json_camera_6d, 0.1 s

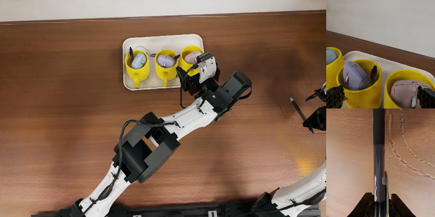R 465 48 849, -39 26 88, 92 1 40, 13. L 85 -142 858, -48 -74 48, 88 -44 20, 69. Camera 907, -1 -35 -94
{"right": {"position": [0.465, 0.048, 0.849], "rotation": [-0.098, -0.965, 0.243, 0.917, 0.007, 0.398], "gripper": 0.013}, "left": {"position": [0.085, -0.142, 0.858], "rotation": [-0.063, -0.512, -0.857, 0.876, -0.440, 0.198], "gripper": 0.069}}

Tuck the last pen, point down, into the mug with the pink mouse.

{"right": {"position": [0.435, 0.020, 0.837], "rotation": [0.093, -0.936, 0.339, 0.885, 0.233, 0.404], "gripper": 0.000}, "left": {"position": [0.058, -0.127, 0.831], "rotation": [-0.108, -0.543, -0.833, 0.900, -0.410, 0.150], "gripper": 0.069}}
